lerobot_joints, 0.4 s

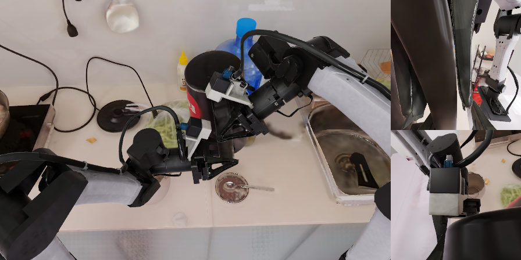R joints 30 101 106 -78 -48 -50, 252 -22 280, -20 75 -62, 97 7 -22, 18. L joints -39 96 37 66 50 -14, 236 -47 223, 1 -100 9, -99 0 13, 39. Camera -103 43 725, 64 -2 -77, -3 -100 0
{"right_j1.pos": 29.6, "right_j2.pos": 100.7, "right_j3.pos": 106.0, "right_j4.pos": -77.9, "right_j5.pos": -48.5, "right_j6.pos": -50.3, "right_grip.pos": 20, "left_j1.pos": -39.3, "left_j2.pos": 96.1, "left_j3.pos": 37.1, "left_j4.pos": 66.4, "left_j5.pos": 50.2, "left_j6.pos": -13.6, "left_grip.pos": 42}

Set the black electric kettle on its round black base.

{"right_j1.pos": 29.6, "right_j2.pos": 100.7, "right_j3.pos": 106.0, "right_j4.pos": -78.0, "right_j5.pos": -48.5, "right_j6.pos": -50.3, "right_grip.pos": 0, "left_j1.pos": -39.3, "left_j2.pos": 96.0, "left_j3.pos": 38.5, "left_j4.pos": 65.4, "left_j5.pos": 48.5, "left_j6.pos": -12.9, "left_grip.pos": 34}
